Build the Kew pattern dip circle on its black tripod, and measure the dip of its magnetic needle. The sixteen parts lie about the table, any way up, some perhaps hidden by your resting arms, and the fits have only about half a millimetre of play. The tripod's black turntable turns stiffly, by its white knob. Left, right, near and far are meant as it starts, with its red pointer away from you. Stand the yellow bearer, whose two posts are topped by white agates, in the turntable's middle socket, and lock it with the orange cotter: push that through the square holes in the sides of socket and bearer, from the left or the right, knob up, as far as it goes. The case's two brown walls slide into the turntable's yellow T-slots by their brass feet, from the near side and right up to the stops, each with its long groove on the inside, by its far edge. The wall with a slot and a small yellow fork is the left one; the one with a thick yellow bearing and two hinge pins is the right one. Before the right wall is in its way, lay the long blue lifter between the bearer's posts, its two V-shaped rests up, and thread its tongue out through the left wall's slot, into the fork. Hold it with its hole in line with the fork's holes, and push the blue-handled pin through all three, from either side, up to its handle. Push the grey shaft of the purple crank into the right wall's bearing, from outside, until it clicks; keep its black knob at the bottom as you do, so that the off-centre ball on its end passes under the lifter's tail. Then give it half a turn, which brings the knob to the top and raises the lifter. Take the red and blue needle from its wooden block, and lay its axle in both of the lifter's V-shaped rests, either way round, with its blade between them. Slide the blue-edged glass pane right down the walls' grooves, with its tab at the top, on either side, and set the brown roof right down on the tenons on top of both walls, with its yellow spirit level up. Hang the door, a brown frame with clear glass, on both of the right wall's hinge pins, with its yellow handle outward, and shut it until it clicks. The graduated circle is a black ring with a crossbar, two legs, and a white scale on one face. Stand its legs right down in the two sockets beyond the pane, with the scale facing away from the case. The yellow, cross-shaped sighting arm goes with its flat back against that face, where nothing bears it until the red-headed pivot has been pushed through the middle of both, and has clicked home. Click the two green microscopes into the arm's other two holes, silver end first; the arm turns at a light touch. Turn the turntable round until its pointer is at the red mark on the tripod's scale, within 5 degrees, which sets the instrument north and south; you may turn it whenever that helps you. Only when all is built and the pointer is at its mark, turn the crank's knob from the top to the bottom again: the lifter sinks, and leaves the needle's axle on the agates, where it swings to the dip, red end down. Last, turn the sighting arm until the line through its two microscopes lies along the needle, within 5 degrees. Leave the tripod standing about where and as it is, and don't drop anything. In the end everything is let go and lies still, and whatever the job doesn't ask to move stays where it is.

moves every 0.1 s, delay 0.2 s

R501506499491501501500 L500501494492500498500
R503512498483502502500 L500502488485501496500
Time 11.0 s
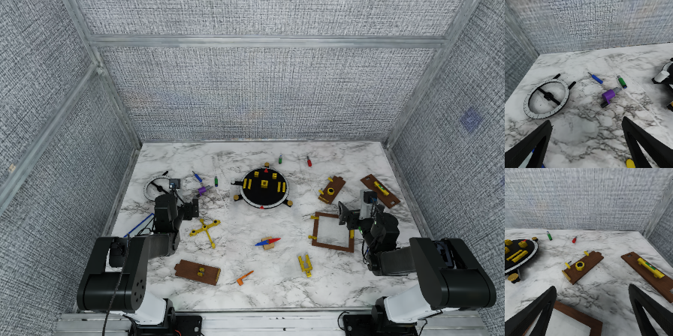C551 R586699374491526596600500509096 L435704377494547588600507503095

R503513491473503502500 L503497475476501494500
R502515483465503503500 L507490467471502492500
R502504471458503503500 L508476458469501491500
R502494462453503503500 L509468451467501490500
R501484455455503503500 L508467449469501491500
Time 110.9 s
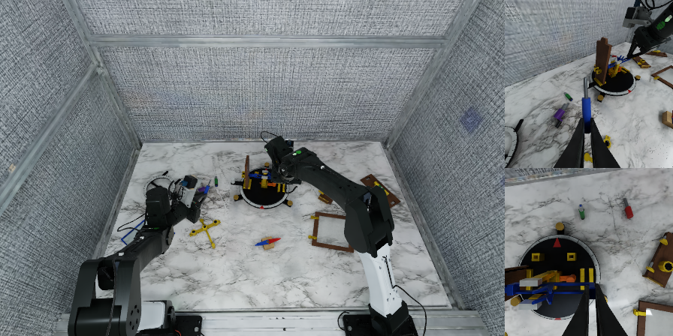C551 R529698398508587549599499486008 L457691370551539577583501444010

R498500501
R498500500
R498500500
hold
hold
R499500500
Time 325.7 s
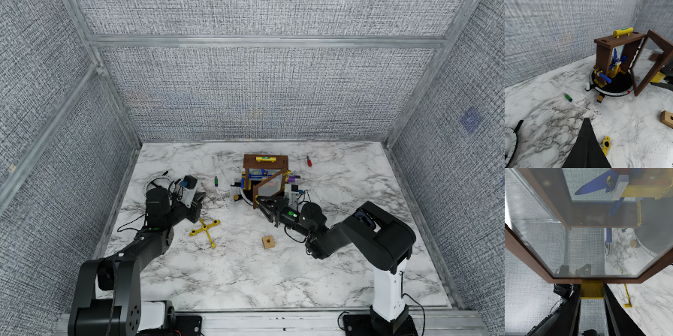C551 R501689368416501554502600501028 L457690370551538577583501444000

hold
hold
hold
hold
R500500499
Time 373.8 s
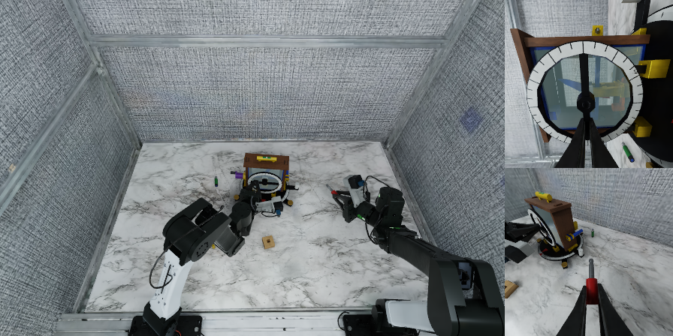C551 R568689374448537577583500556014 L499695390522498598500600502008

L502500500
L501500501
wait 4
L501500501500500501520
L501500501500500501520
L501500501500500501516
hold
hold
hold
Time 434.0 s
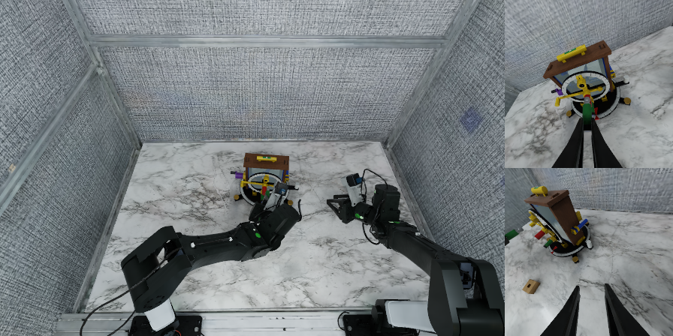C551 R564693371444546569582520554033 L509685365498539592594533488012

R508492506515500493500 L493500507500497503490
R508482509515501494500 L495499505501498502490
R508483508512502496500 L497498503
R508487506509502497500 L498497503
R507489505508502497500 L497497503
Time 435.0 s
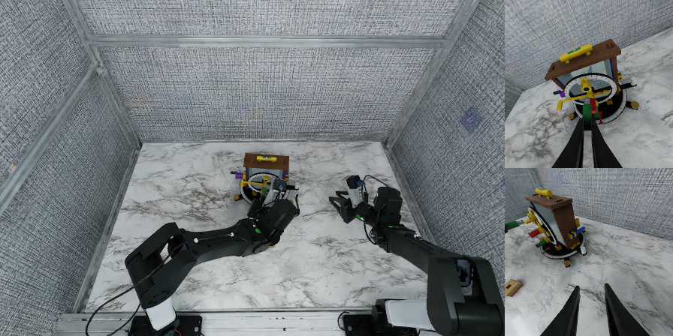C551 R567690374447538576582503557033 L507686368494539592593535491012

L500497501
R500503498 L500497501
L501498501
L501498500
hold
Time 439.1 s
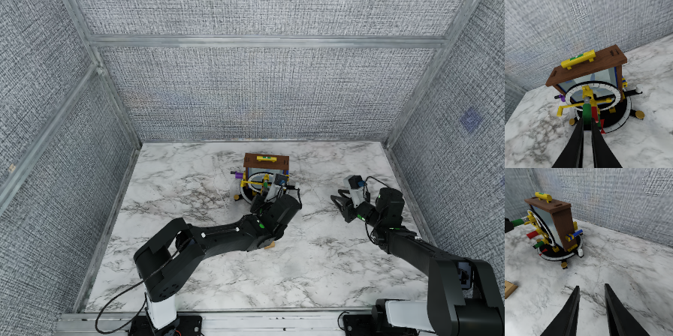C551 R568689374448537577583500556033 L508685372490536593594535496012

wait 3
L500500501501500499490
L499499503
L500499503
L501499503
L500499503
L500498503
L500498503
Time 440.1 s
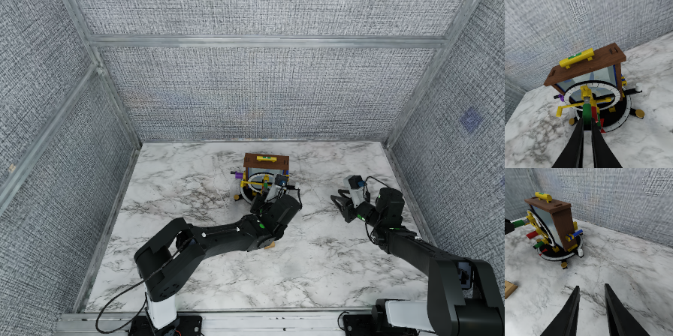C551 R568689374448537577583500556033 L508686372491536593593536495012

L500498504
L500497508502500498490
L501495510502500497490
L501496510
L501496508
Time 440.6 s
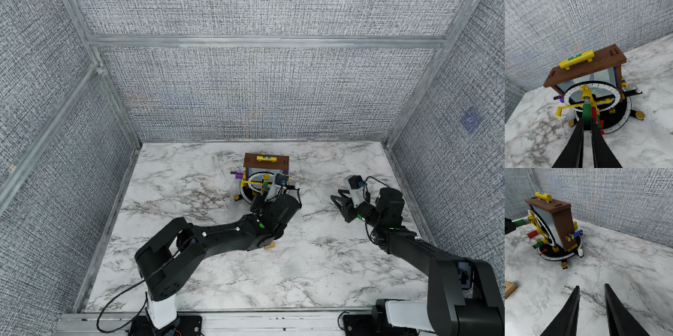C551 R568689374448537577583500556033 L508686373491536593594535495012

L501496506
L500496505501499499490
L499494506
L499492507502498498490
L498492506502498497490
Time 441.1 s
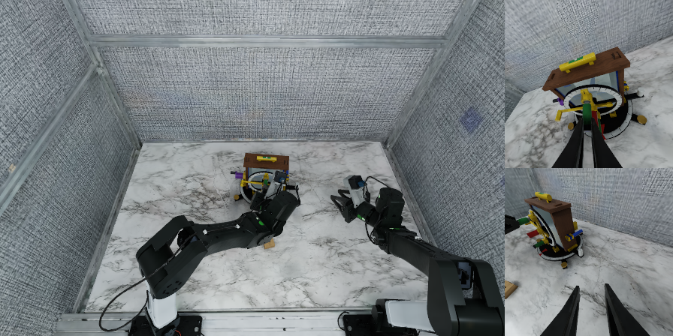C551 R568689374448537577583500556033 L508686375491535593594534496012

L498491506503498497490
L499493504502499498490
L500494502
L502497499500500500490
L502500496500501501490
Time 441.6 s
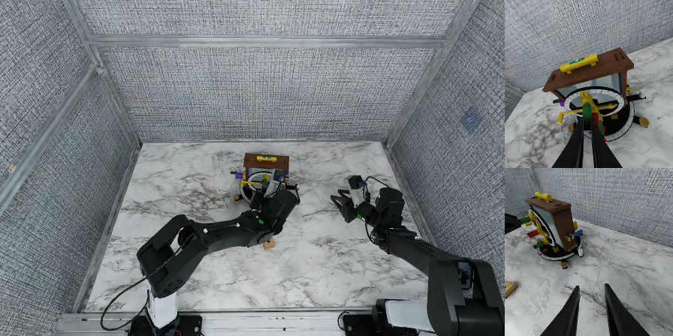C551 R568689374448537577583500556033 L508685376491535593594534496012

L502500496
L501500497
L500500498
hold
L500500498
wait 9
L499499499500500500521
L499499500499500500521
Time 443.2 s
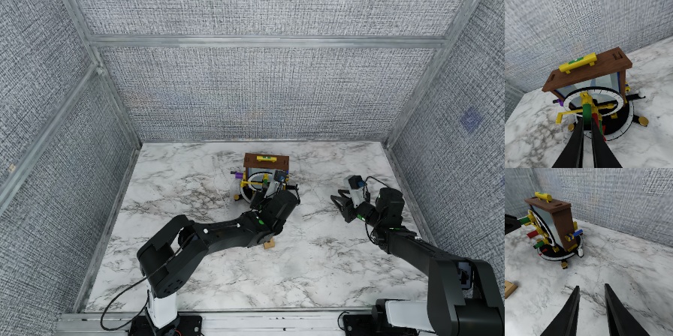C551 R568689374448537577583500556033 L508686376491535593594535496012

L499499500499500500517
hold
hold
L500498500
L497497491500499500500
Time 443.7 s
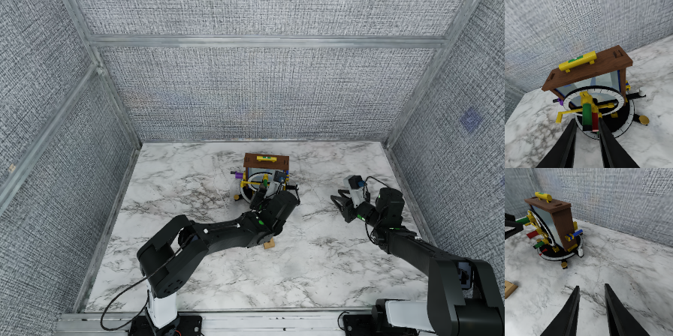C551 R568689374448537577583500556033 L508686376491536593593535496031

L494497482499499501500
L493495477
L492493476500497501500
L491498473494498495500
L490504468488500490500
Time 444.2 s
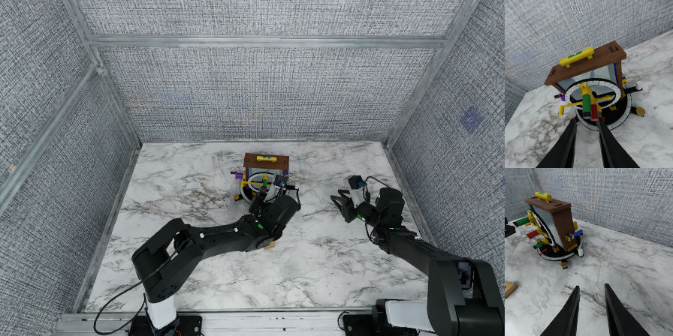C551 R568689374448537577583500556033 L507685370492537592593537494031

L478496480481496477500
L470487495476492465500
L465487506471487458500
L465490511469484455500
L473505509465483456500
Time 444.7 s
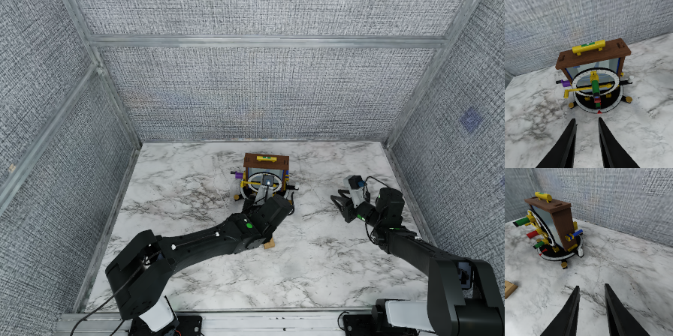C551 R568689374448537577583500556033 L501681364498552585599514494031

L479520507462483458500
L482521508461481458500
L485519509462479458500
L487516510463478458500
L488512511464477457500
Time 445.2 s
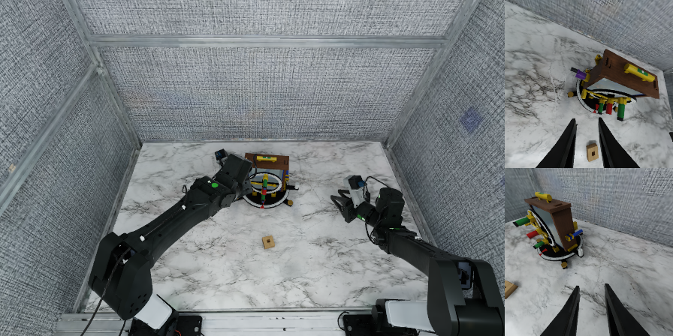C551 R568689374448537577583500556033 L487677373512577563590465525031

L489510514465476457500
L489510516466475458500
L490511518468476461500
L491510519470477463500
L495510519474480468500
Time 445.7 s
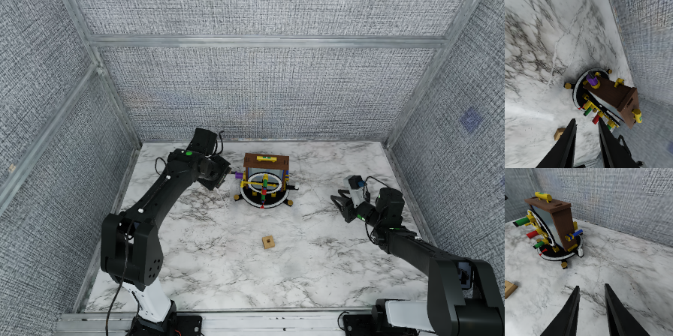C551 R568689374448537577583500556033 L477678383536584540550446568031

L497510518477483471500
L500510521484487476500
L501510526490489479500
L509522517491493487500
L517533508492497493500
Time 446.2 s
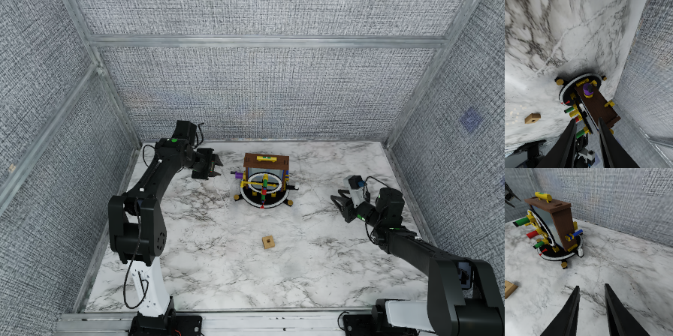C551 R568689374448537577583500556033 L471681392554578531514455588031

L518532504494499496500
L517530502495500496500
L511519505497501496500
L506509509500500496500
L504505507500500496500
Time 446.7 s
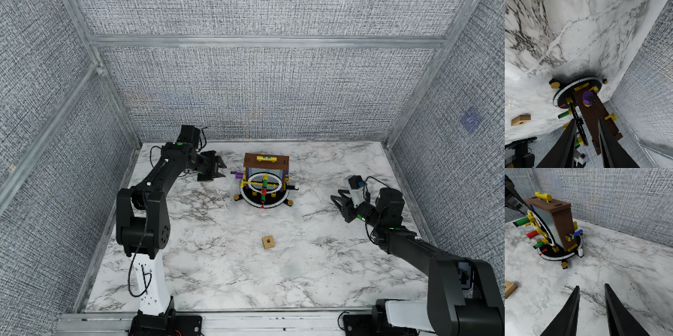C551 R568689374448537577583500556033 L475688395558576529507460591031

L504504506500500496500
L503505504499501497500
L503506503498501497500
L503507502498501497500
L504507502498501497500
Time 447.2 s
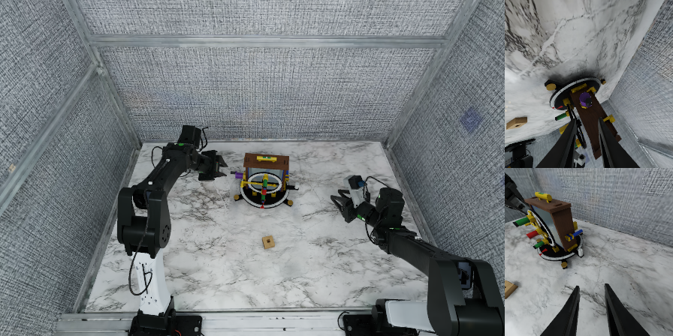C551 R568689374448537577583500556033 L475688397559575531506458590031

L503506502498500498500
L502503502
L501500502
L501497502
L501498501
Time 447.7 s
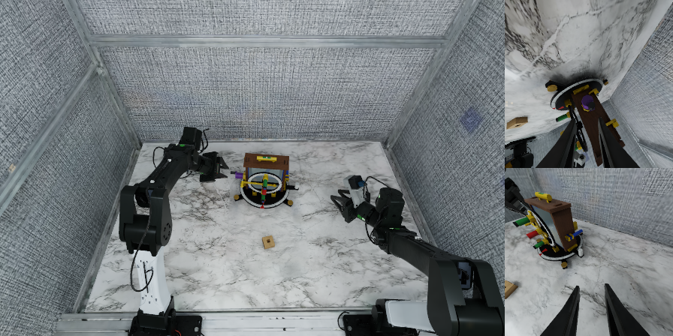C551 R568689374448537577583500556033 L476691397560575528506460591031

L500499501
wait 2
L503499505502502500500
L507499510505503500500
L510503511504504499500
L513508509503505499500
